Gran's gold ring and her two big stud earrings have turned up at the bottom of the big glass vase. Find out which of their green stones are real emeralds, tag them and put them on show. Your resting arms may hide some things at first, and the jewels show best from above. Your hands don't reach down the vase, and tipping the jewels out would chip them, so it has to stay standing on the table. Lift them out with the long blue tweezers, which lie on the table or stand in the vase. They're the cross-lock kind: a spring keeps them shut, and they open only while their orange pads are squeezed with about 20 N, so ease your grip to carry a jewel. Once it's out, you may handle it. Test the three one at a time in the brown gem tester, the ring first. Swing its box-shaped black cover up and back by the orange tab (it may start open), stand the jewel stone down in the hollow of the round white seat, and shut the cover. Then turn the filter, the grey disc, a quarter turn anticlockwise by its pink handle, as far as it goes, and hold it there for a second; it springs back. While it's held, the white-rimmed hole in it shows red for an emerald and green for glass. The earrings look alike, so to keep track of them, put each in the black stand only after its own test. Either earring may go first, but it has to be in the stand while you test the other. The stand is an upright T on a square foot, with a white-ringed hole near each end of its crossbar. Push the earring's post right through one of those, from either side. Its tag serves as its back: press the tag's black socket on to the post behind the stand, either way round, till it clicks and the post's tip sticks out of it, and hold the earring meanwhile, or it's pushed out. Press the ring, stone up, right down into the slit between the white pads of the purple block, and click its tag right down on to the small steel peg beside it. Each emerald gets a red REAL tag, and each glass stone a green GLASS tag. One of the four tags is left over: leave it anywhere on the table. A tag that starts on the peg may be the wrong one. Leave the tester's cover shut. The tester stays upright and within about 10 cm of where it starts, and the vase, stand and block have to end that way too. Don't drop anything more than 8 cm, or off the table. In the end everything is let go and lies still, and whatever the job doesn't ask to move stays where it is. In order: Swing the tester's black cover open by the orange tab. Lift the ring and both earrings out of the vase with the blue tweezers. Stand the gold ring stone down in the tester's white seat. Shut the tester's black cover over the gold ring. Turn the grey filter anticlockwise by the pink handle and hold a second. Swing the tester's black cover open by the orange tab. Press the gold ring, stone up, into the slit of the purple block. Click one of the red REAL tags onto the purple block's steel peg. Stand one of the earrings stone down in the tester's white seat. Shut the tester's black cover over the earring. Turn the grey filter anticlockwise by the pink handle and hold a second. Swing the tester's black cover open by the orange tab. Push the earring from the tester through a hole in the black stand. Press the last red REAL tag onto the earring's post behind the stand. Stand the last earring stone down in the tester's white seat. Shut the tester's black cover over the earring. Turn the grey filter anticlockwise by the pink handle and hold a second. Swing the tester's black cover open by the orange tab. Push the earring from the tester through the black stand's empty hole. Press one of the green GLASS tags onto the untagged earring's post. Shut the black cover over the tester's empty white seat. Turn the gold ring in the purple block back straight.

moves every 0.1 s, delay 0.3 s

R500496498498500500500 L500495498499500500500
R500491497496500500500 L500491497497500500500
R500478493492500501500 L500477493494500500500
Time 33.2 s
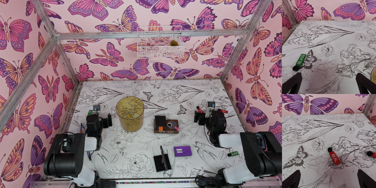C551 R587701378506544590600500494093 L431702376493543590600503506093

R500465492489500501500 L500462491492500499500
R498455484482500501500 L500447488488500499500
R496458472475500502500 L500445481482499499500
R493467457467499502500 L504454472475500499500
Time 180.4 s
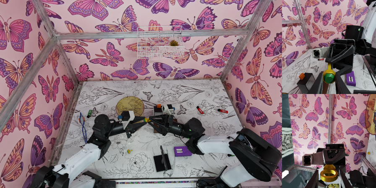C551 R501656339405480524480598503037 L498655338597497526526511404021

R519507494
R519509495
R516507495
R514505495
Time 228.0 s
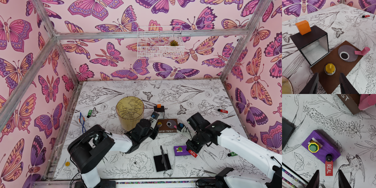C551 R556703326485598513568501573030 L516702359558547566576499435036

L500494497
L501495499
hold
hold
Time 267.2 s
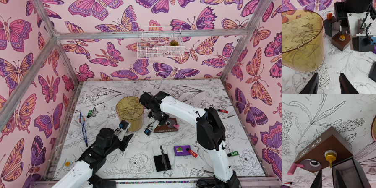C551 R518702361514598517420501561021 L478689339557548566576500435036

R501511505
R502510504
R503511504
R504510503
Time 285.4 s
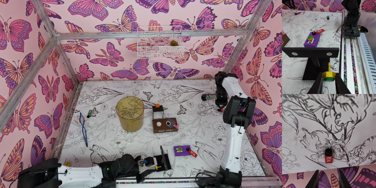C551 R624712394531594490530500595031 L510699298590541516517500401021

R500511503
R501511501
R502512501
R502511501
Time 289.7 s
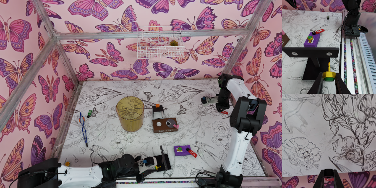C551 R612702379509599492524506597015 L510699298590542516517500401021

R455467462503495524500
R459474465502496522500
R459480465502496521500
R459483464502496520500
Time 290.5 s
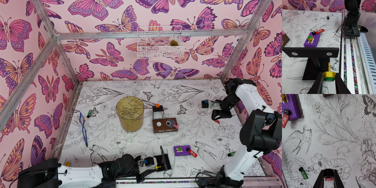C551 R591688357473596492512512598015 L510699298590542516517500401021

R466491477504497515500
R466491479505497515500
R464492478506497516500
R459494470504497518500
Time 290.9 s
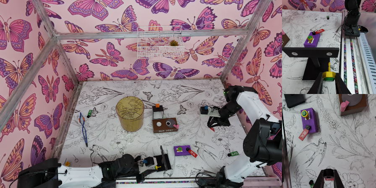C551 R580687344457590490508515599015 L510699298590542516517500401021

R468492479505498515500
R468491481505498515500
R466492478505498516500
R460494470504497518500
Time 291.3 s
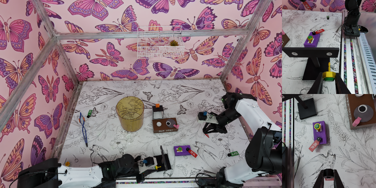C551 R572687336447584489503515599015 L510699298590542516517500401021

R469492478504498515500
R469492480505498516500
R466492478504498517500
R460494469504497519500
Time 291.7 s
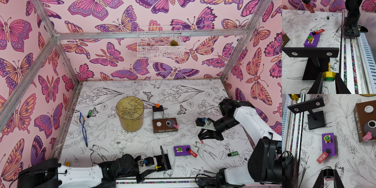C551 R565686329439578489499514599015 L510699298590542516517500401021

R469492479503499515500
R470491480503500516500
R468491479502501517500
R462493470501499519500
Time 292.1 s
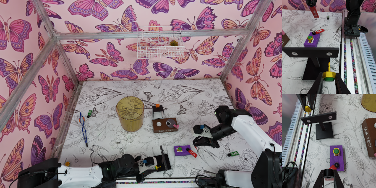C551 R555686319429570487492510599015 L510699298590542516517500401021

R471491479501501516500
R472495482501501517500
R470501481500500519500
R471503480500499518500
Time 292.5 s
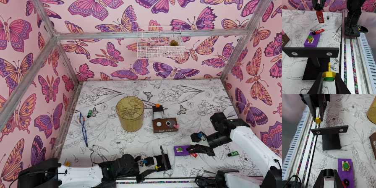C551 R548686312423563486489507599015 L510699298590542516517500401021

R472508485501499520500
R475511492502500520500
R479510494501499518500
R481506500503499516500
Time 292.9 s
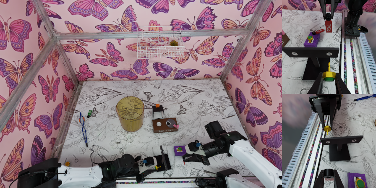C551 R541690304417553485486507599015 L510699298590542516517500401021

R481502505504499515500
R483504503504499514500
R485502502504499512500
R485496503504499511500
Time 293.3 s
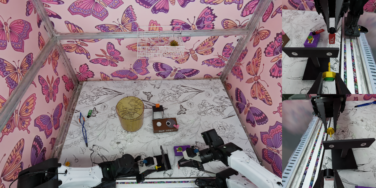C551 R537697301411544485486506599015 L510699298590542516517500401021

R485492503505498510500
R486492502504498509500
R487494500503498508500
R490494500503499506500
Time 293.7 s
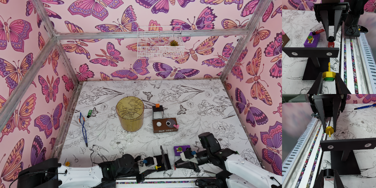C551 R533701301409538485485504599015 L510699298590542516517500401021

R490493500503499505500
R490492501504500505500
R492494500503500504500
R495495501503501504500
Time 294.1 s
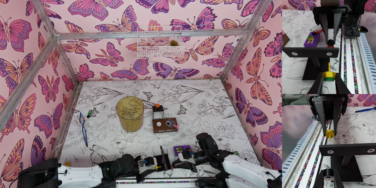C551 R530701301408536483484505599015 L510699298590542516517500401021

R497495501503501503500
R498495500503500503500
R498496500503500503500
R498496499503499503500
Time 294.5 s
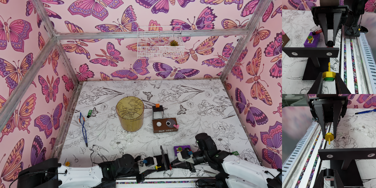C551 R529701301408535484484504599015 L510699298590542516517500401021

R498496499503499503500
R498496500502499502500
R499497500
hold
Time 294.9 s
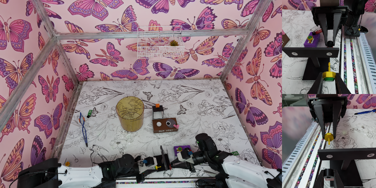C551 R529701301407534484484503599015 L510699298590542516517500401021

hold
hold
R498498499 L503500501500499501490
R496497499 L506501501500498503490
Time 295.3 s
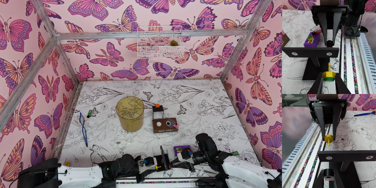C551 R528700301407533484484501599015 L510699298590542515517500401021

R496497500 L506501502500498503490
R495497502 L506502504500497503490
R493497503501500499500 L504503505499497503490
R492497503 L504504504499497503490
R492497504 L503502504499498502490
R491496507 L501502503
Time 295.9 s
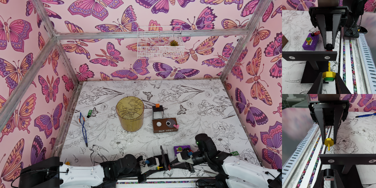C551 R527699300407532482481502598015 L513699297589543515517500401021

R493496508502503500500 L500503503
R495496509502503500500 L500502503
R497496509502503500500 L500502503
R497497507 L500502503
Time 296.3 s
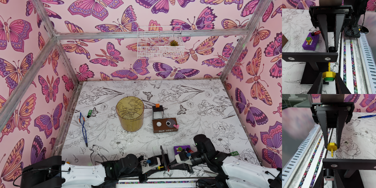C551 R525699299408533481480502598015 L513699298589544515517500401021

R497497507 L500501503
R497497507 L500501502
R498497506
R498497504
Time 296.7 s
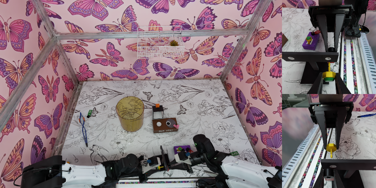C551 R525699299408533482481503598015 L513699298588545516518500402021

R499499502
hold
hold
hold
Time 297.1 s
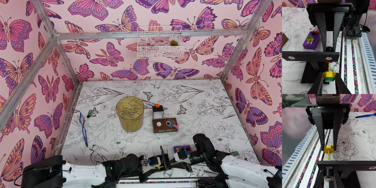C551 R524698300407534483483501598015 L513699298588545516518500402021

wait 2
L501500501501500499490
R499501499 L502500501
R498501499 L503500502501500497490
R498501499 L504498502501500497490
R498502500 L504498501501500497490
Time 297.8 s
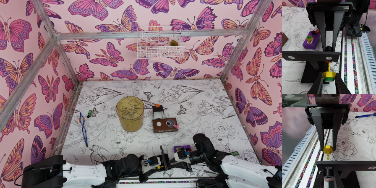C551 R524698301407534483483501598015 L513700298588545516518500402021

R499502500 L502497501
R499502500 L502497500
L501498500
R501502500
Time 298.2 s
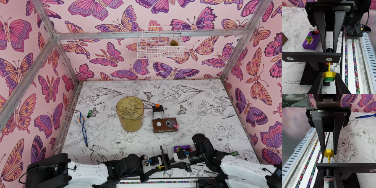C551 R523699300407534483482501598015 L514700299588544516518500402021

R501503499
R501503499
R501503499
R501503499
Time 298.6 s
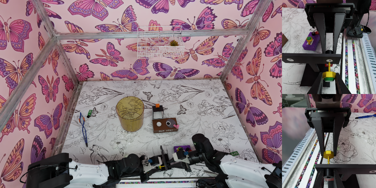C551 R523698301407533483482501598015 L515700299588544517519500402021

R501503499
R501502499 L498502500
R501502499 L498503500
R501501499 L498503499
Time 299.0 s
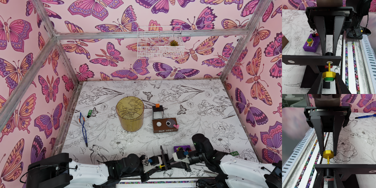C551 R523699301407533483483501598015 L515699299589542517519500402021

L498503499
L499503499
L499502499
hold
hold
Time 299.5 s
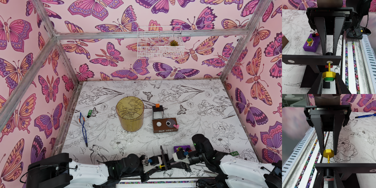C551 R523699301407534483483501598015 L515699299589542517519500402021

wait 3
L501500500
hold
L502500500
L502499501
L503499500
L504497500
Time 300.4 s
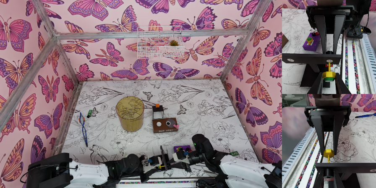C551 R523699301407534483483501598015 L515700299589543517519500402021

L505497501
L506495501
L507494501
L507492501
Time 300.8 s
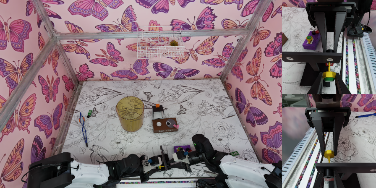C551 R523699300407534483483501598015 L515701299588544517519500402021

L507491501501501497490
L507491501501501497490
L507491501501501497490
L506491501501501497490
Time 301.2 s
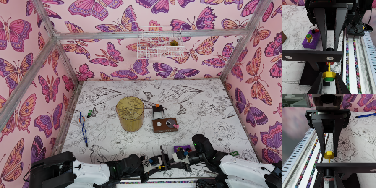C551 R523699300407534483483501598015 L515702299588545517519500402021

L504493500
L503494499
L503494499
L503495500
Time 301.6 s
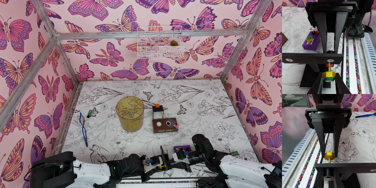C551 R523699300407534483483501598015 L515701299588544517519500402021

L503495499
L503495499
L503495500
L503495500
L503495500
L503495500
L503495500
L502496500
L502496500
R501500500 L501497500
L500498500501501497490
R502499499499499500500 L499500500501501496490
R502499499 L498501499501501496490
R502499500 L495500498501501496490
R501498500 L493499498502500497490
R500498500 L491497498
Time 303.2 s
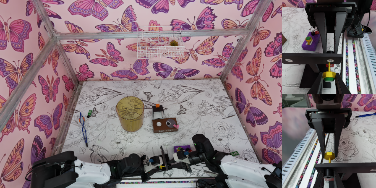C551 R524699300407534483483503598015 L516701299589543516518499402021

R500498500 L489497498
R500498501 L487501499
R499497501 L487504500
R499497501 L487512500500498505490
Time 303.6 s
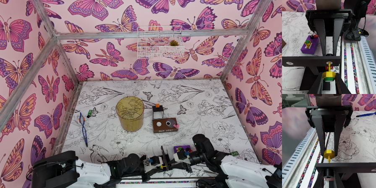C551 R524699300408534482482503598015 L517699298591539515516499401021

R499497502 L486521500499498508490
R499497502 L486526500498498510490
R499497502 L486527500498497510490
R499498502 L486527500498497510490
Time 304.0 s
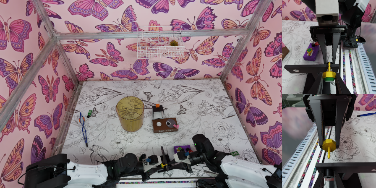C551 R525699299408534482482503598015 L517692298594532515515500401021

R499498502 L485527500498497510490
R499498502 L485527501498497510490
L487525500498497509490
L491519500499498507490
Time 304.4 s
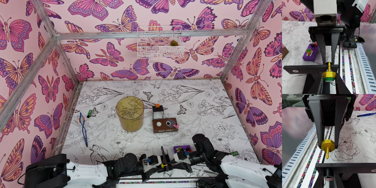C551 R524699300408534482481503598015 L517693298593533514515500401021

L495511501499499504490
L498505501
L499502500
hold
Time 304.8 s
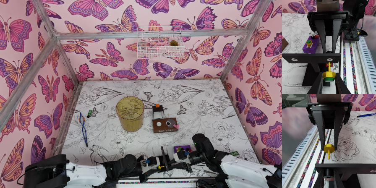C551 R524699300408534482481503598015 L514698298590539516517500402021

hold
hold
hold
hold
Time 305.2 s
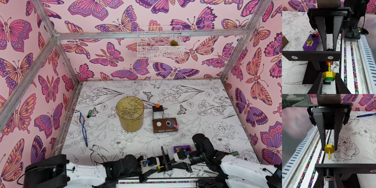C551 R524699300408534482481503598015 L513699298590540516518500402021

hold
hold
hold
hold
hold
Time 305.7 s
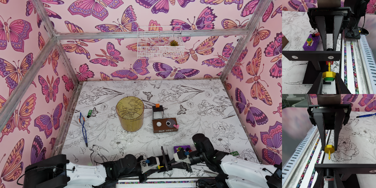C551 R524699300408534482481502598015 L513699298590540516517500402021

R500500499 L501500499
hold
R500501499 L503500498
R500501498 L504500498
R500502497 L504499499
R501503497 L505497499
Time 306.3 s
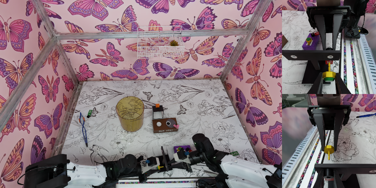C551 R524699300408534482481502598015 L513700298590541515517499401021

R501504497 L506495500501499497490
R502505497 L506495500501499497490
R502505497 L507494501501499497490
R502505496 L507493501501499497490
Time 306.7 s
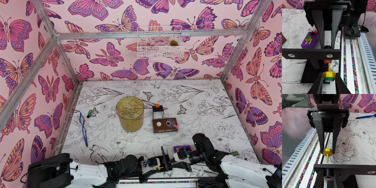C551 R524698300407533482482501598015 L514701297589542515517500401021

R502505496 L507493501501499497490
R502506496 L507492501501499497490
R502506497 L507491501501499497490
R501505499 L506491501501499497490
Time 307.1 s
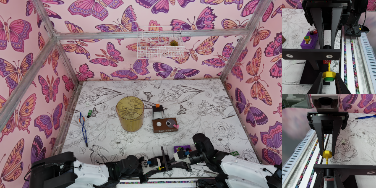C551 R524698300407533483482500598015 L514702297589542515517500401021

R501503500 L506491501501499497490
R501503500 L506490501500499497490
R501502500 L506491501500499497490
R501502500 L505492502
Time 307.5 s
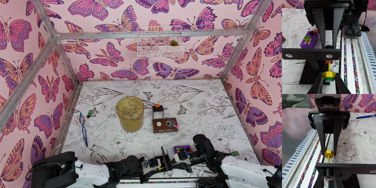C551 R524699300407533482482501598015 L514702297589542515517500401021

L503495501
L501498501
hold
hold
